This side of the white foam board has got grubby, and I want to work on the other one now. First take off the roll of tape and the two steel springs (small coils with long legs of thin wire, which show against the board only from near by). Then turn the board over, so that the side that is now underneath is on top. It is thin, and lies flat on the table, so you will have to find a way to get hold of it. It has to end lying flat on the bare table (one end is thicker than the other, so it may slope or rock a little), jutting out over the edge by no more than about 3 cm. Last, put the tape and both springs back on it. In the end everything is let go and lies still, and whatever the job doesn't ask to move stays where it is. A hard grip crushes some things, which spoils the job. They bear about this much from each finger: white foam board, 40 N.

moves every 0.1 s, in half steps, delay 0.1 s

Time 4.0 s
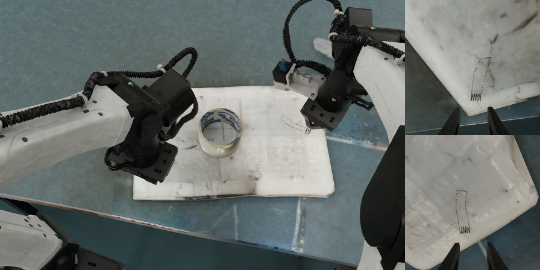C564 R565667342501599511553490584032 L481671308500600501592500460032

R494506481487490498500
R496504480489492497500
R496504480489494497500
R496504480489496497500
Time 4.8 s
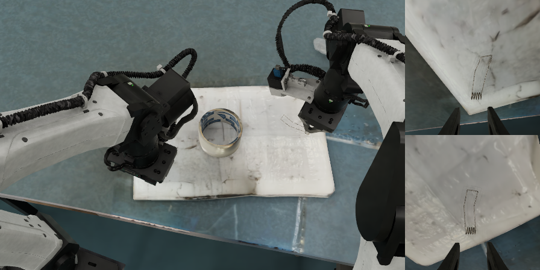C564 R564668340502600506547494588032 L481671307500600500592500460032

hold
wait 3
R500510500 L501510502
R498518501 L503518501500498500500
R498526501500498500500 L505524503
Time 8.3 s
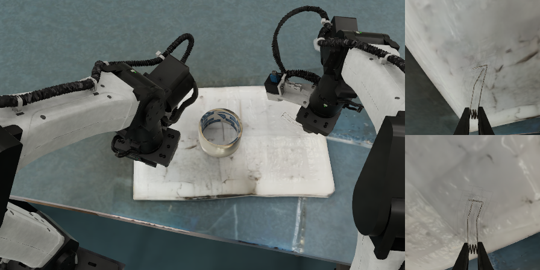C564 R563673340502600505549495587011 L483672317502600504594499466011

R523460501501542502500 L474476557492510507500
R527458506501544502500 L473478565494510506500
R522464503500534500500 L477482541493510504500
R522470503500534500500 L479484540493510504500
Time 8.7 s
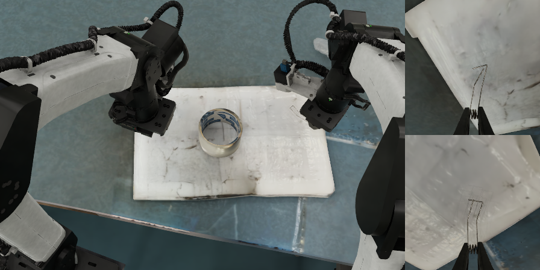C564 R566669341503600505562495578011 L480669330502600504594500466011

R523476501498536501500 L477486547493510504500
R528476503499542503500 L476486569493508504500
R525480505501534502500 L479488545495506504500
R527482504498534501500 L481490544495508504500
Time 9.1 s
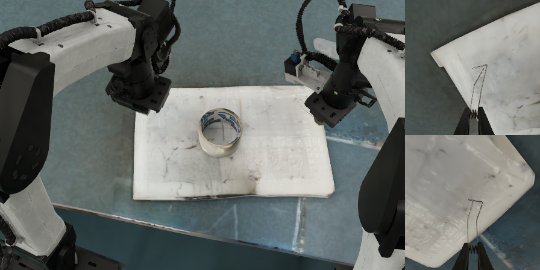C564 R569667341503600505572494569011 L478668341501600504593500464011

R525484505498536501500 L479494547493508504500
R530484507499542503500 L478494568495506504500
R533486504499544503500 L473500574495506504500
R535488505499546503500 L474502569492506502500
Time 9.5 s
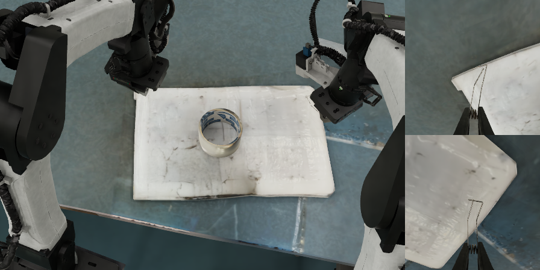C564 R572667342504600504582495558011 L476669352501600504593501463011

R533490506501546502500 L474506569492508502500
R532494507501546502500 L475514565490506503500
R532496507501548502500 L475520560490506503500
R530496509501544502500 L479522551490506503500
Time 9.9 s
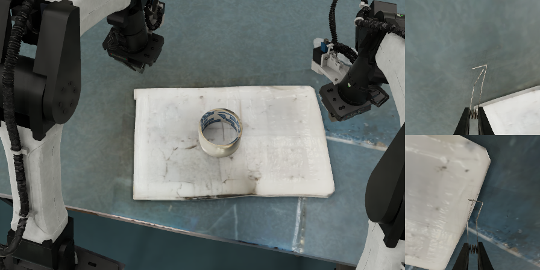C564 R577668342504600503591495541011 L473671367501600505593501463011

R533500510501550502500 L481530533490506503500
R533504510501554502500 L485536518490506503500
R526502509501544502500 L488526502492506502500
R526508509501544502500 L491512499494504502500
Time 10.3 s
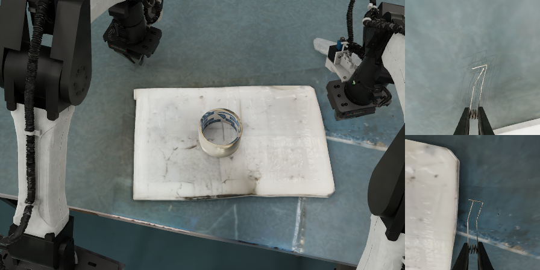C564 R581670343504600501597496522011 L472677374500600502592501462011

R525512511503544501500 L494498500
R523508514504538501500 L494494500
R522510516506528500500 L492494501
R518508517506518500500 L494496500
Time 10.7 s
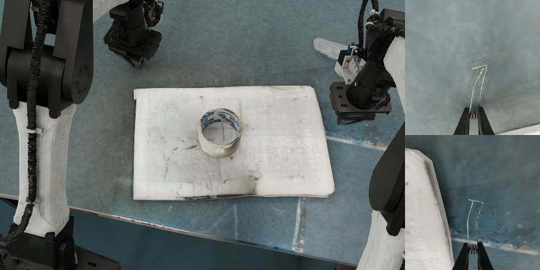C564 R583673342504600498600496506011 L471679374500600501592501461011

R516510516506512500500 L494496500
R514514512504510499500 L495496497
R514516512504510499500 L496498495
R516516510504510499500 L498500492
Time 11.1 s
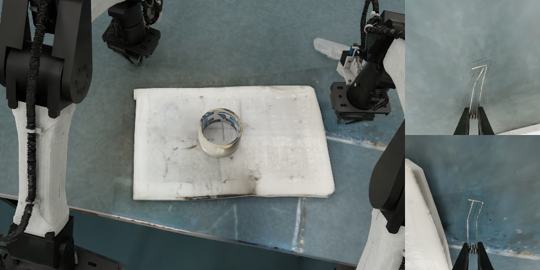C564 R584675343504600499600496503011 L471678375500600502592501460011

R515518508504508499500 L498502492
R514514506504508499500 L498502494
R514510504502508499500 L499502496
R514506504502508499500
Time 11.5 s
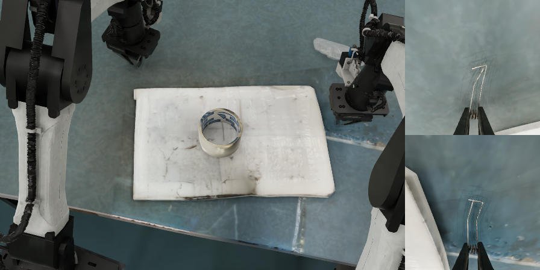C564 R584677343504600500600496503011 L471678374500600501592501460011

R513504502502508499500
R513502502502508499500
R513502502502508499500
R511500501502506499500
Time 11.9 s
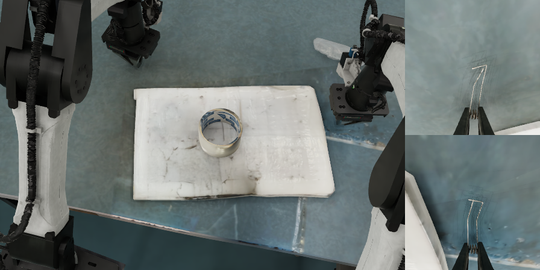C564 R585678343504600500600496502011 L470678374500600501592501460011

R507500502
hold
hold
hold
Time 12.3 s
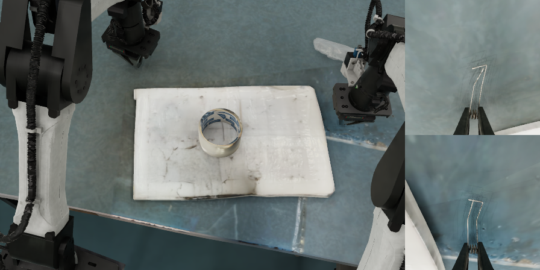C564 R586678344505600501600495499011 L470678374500600501592501460011

R498500501500500500521 L500502500500500500521
R498500501500500500521 L500500500500500500521
R498500501500500500512 L500500500500500500512
hold
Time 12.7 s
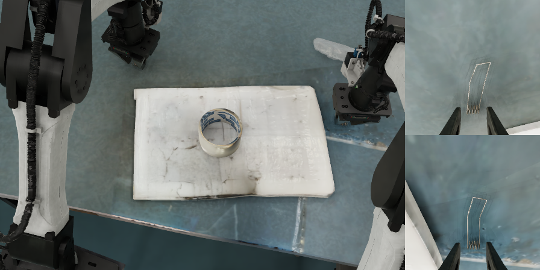C564 R586678344505600501600495499031 L470678374500600501592501460031

R500484500 L500484500
R500468500 L500468500
R486442496500500500515 L500456500
R471418495500500500515 L501448502
R462402491500500500507 L499446498
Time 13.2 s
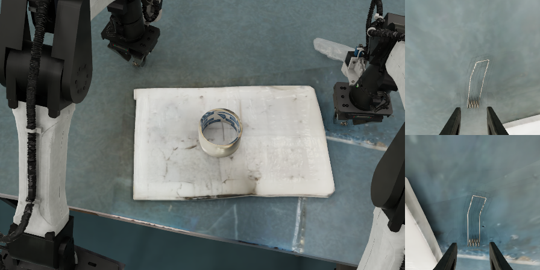C564 R586676343504600500600496498042 L471675374499600500592501460031

R439398488 L499456498
R422396485 L499466496
R414394481506498500500 L499474496
R411404478506500500500 L499476498
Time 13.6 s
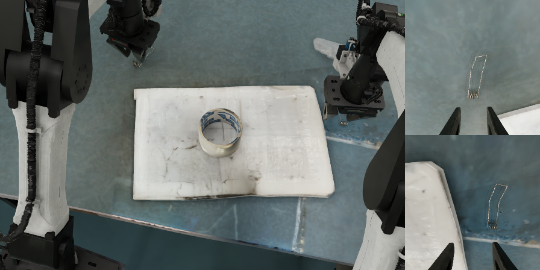C564 R578670343504600498600496499045 L470672374499600499592500460031

R411418470 L501476502
R409434464 L501476502
R407444465 L501476504
R407446467 L501476504
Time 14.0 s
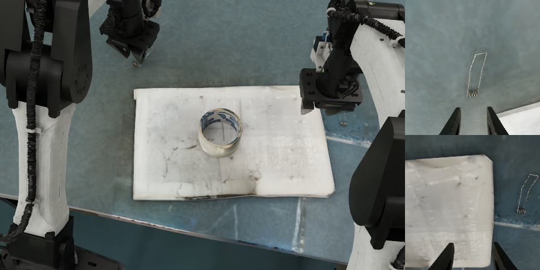C564 R564663341504600499600496500045 L470672374499600498592500460031

R408444469 L502476506
R410446468504504501500 L502480506
R410450468504504501500 L501488504
R419454469504504501500
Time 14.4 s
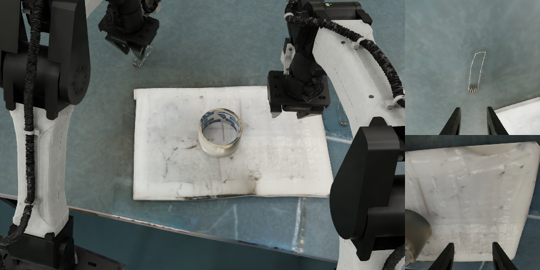C564 R549662338504600498600496501045 L470669374499600500592501460031

R441456475505504503500
R453460477505506503500 L500504500
R460462479507506502500 L500504500
R460464481507504502500 L500504500
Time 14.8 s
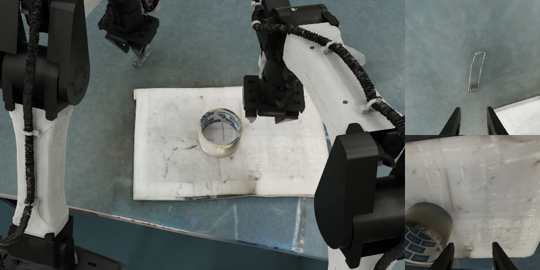C564 R539662335505600497600495500045 L471669374500600501592501460031

R460462486509500501500 L500504500
R464462493509500503500 L500504500
R472462497511500503500 L500504500
R476462497511500503500
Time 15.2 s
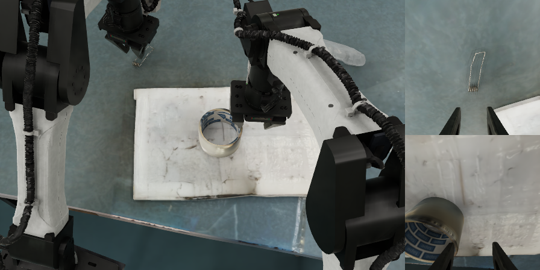C564 R534663333505600496600495499045 L471669374500600501592501460031

R475464495509500503500
R473462496509500503500
R476464497509500503500
R480464498509500503500
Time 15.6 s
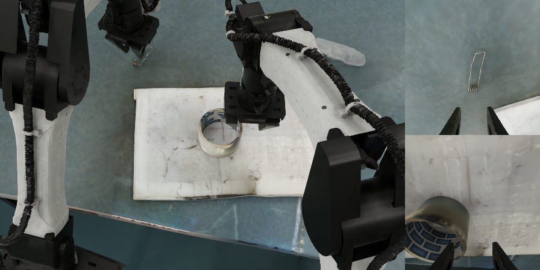C564 R531663332505600496600495498045 L471669374500600501592501460031

R487464500509500503500
R489464499509498503500
R491462499509498503500
R491462499509498503500
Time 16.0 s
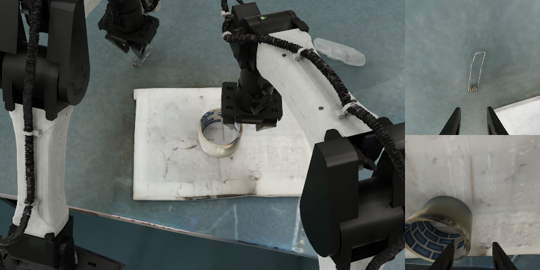C564 R530663332505600496600495498045 L471669374500600501592501460031

R491462499509498503500
R491466499509498503500
R494474500507498502500
R498488501
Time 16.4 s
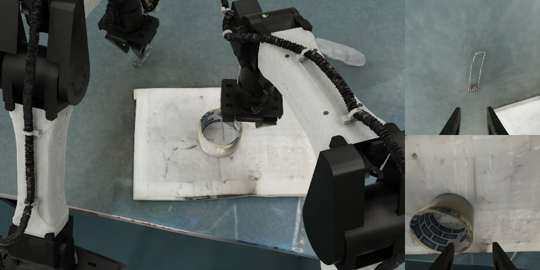C564 R529659332504600500600496498045 L471669374500600501592501460031

hold
R500504500
R500504500
R500504500
R500504500
R500504500
R500504500
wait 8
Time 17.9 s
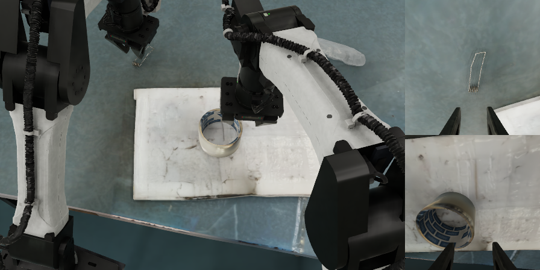C564 R529658332504600501600496499045 L470669374500600501592501460031

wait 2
R501520502
R504532505
R504542505
R503540503
R506540504
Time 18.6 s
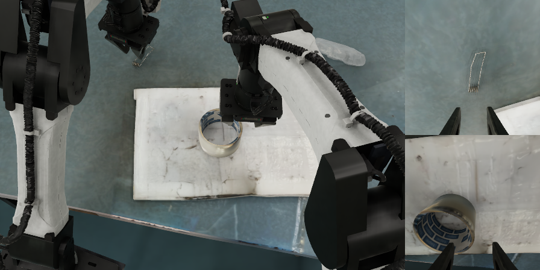C564 R529660332504600501600496499045 L470669374500600501592501460031

R506534506
R506534506
R506534506
R508536504
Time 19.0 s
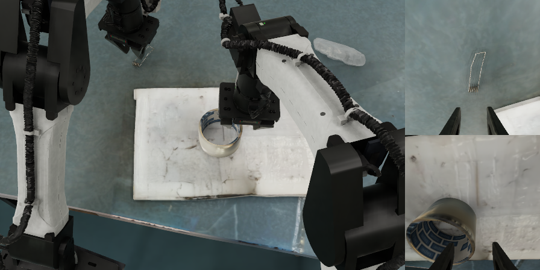C564 R529663333504600501600496499045 L470669374500600501592501460031

R508536504
R509532501
R507526502
R507520502
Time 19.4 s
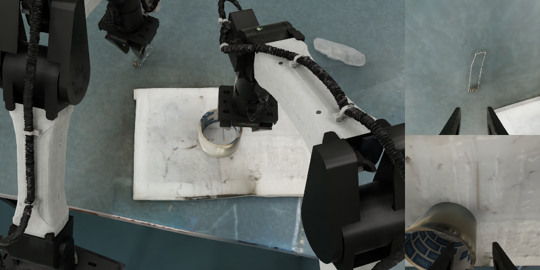C564 R529666333504600501600496499045 L470669374500600501592501460031

R506518500
R506518500
R506516500
R506514498
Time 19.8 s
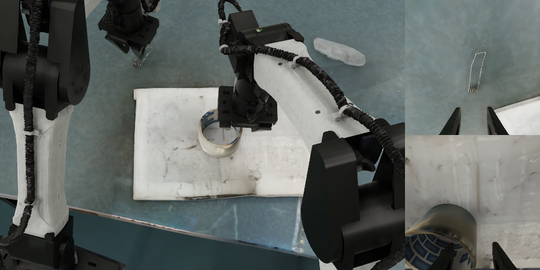C564 R529667333504600501600496499045 L470669374500600501592501460031

R506508498
R504504501
R504500501
hold
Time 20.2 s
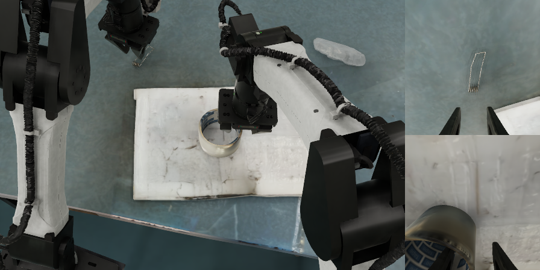C564 R529669333504600501600496499045 L470669374500600501592501460031

hold
hold
hold
R500498500500500500461
R500498500500500500461
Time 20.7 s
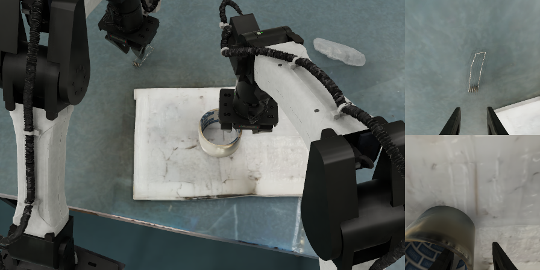C564 R529669333504600501600496499035 L470669374500600501592501460031

R500498500500500500482 L515488500508492498540
L529474499518482496540
L556470499523476495523
L581460497529474493500
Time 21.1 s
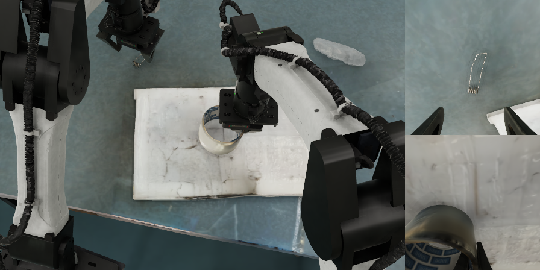C564 R529669333504600501600496499009 L471670374499600501593501464071

L601448506535476491500
R507486496 L606452508535476491500
R515476493 L600460510533474492500
R522466489500502500500 L593466508529472491500
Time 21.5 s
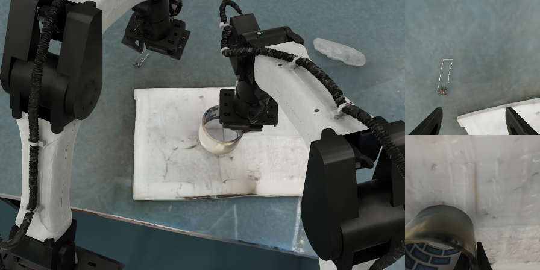C564 R530669333504600501600496499009 L486667372500599511596503471074

R519466488 L566470508523476493500
R537458478500506500500 L566472508523478493500
R552448466503508501500 L575474512525478492500
R568442457503512501500 L591476515529476491500
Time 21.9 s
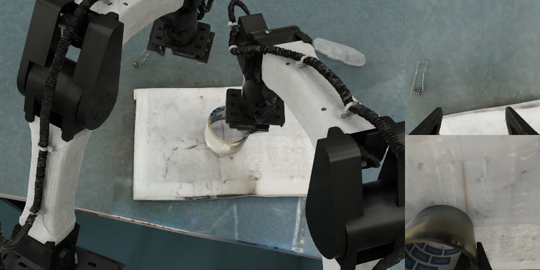C564 R534669332505600499600495497009 L497667371499598518598504479074

R551442469504508501500 L578476515524482490500
R552446471507506502500 L581486516522482491500
R556456465504504501500 L579500517520480491500
R570460457504506501500 L587506516523478493500
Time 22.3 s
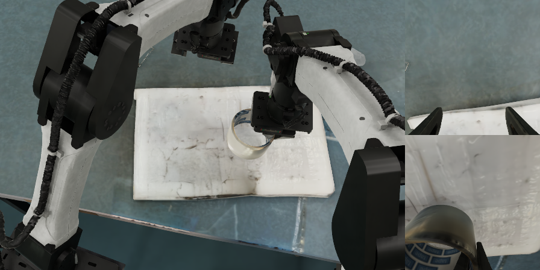C564 R544665327505600498599495491009 L509665370500597526599504485074

R556460472507506502500 L573504512519482494500
R557460473509504501500 L581502510520482491500
R558464471509502501500 L582504514524478490500
R567468466508504499500 L589510516526476490500
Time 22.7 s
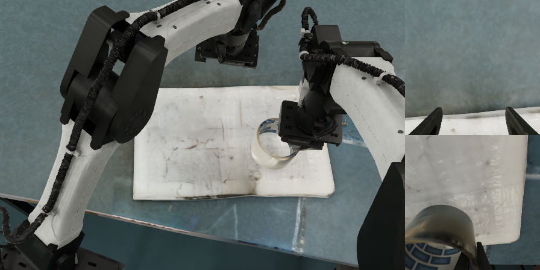C564 R555663321504600496599495486009 L521668370499595531600504492074

R554468478511504501500 L571508513523480493500
R555470480511502501500 L569512512518484492500
R558474479512502498500 L563514513517484493500
R569476472510502499500 L568520514517486493500
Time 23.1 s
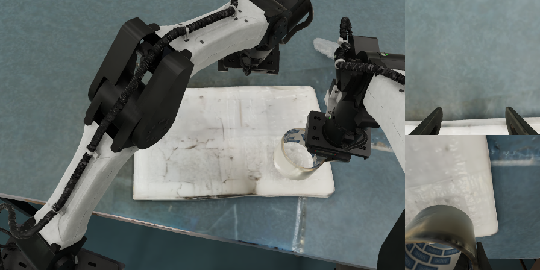C564 R565662315504600495598495482009 L532671370498593537600503498074

R555474480512502498500 L549518509513488494500
R557476482512502498500 L538522500510492497500
R561480480512500498500 L530522503509494495500
R571482473512502498500 L530524507509494495500
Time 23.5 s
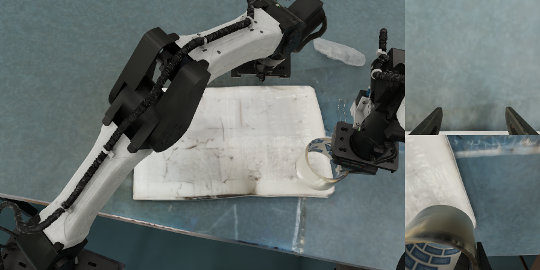C564 R576662310503600495598496478009 L538676370497592540600502502074

R557480482511502496500 L526520509509496495500
R555484482511502496500 L526510509509496495500
R557486482511500496500 L524496509510498493500
R571492473511502496500 L524492509510498493500
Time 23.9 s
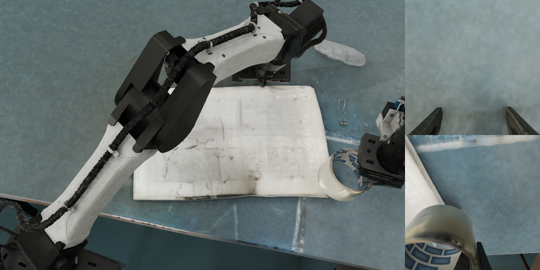C564 R586664305503600495597496475009 L538680370496592539600503503074

R559488481511504496500 L521494508509498495500
R554492485511502494500 L519494507509498495500
R546498492511500494500 L516496505507498496500
R545502490509500495500 L511498503505498496500
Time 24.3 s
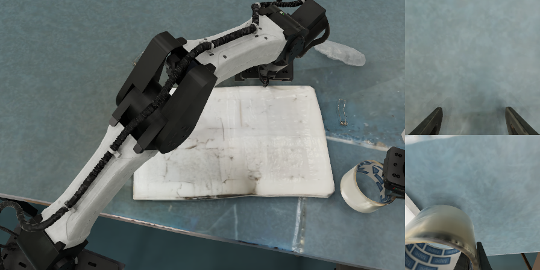C564 R596665300502600496595496470009 L540679371498591542600501503074

R546504487509502495500 L505500503
R537502492507500496500
R525508498505498496500
R515512501505496496500 L497504499
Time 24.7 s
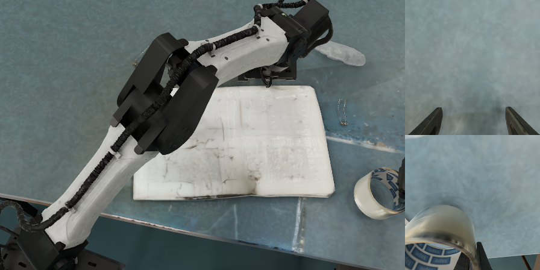C564 R603667297503600498595496468009 L541679372499590544600499504074

R511516503 L497504499
R511518501 L497504499
R513516502 L497504499
R513518500 L497502499
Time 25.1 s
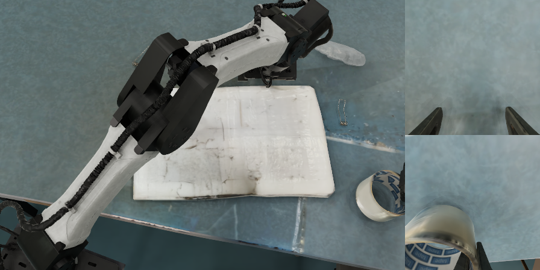C564 R604669297504600499595496470009 L541679372499590544600499504074

R513516500
R509512501
R506506504
R504502505
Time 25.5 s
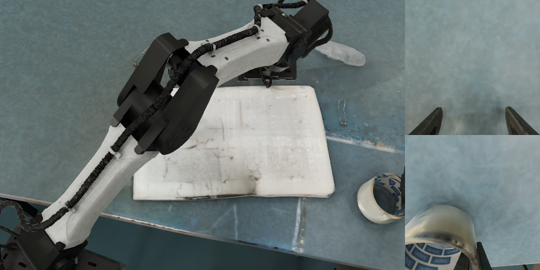C564 R605671296504600499595496470009 L541679372499590544600500504074

R503502503
hold
hold
hold
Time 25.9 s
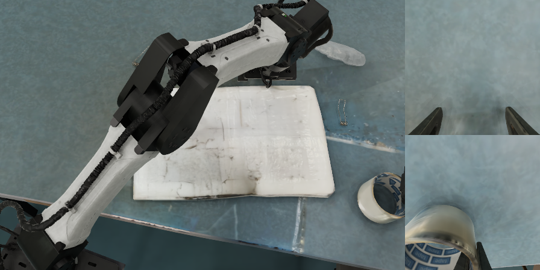C564 R606671296505600499595495470009 L541679372499590544600500504074

hold
hold
R500500500500502500537
R500500500500502500537
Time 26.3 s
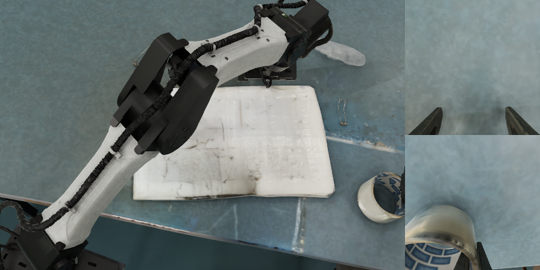C564 R606671297505600500595495470017 L541679372499590544600500504074

R500500500500502500521
hold
R500482500
R500466500
R500450500
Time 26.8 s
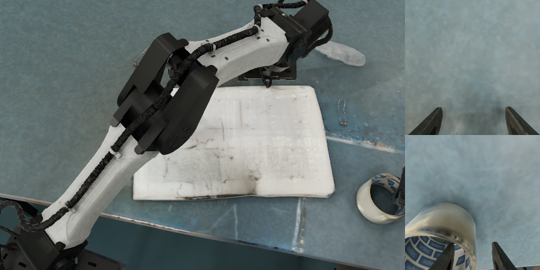C564 R606671297505600500595495470045 L541679372499590544600500504074

R500434500
R484420488505492496524 L500502485
R464412472510484491524 L500502473
R444416463516472484512 L500500460
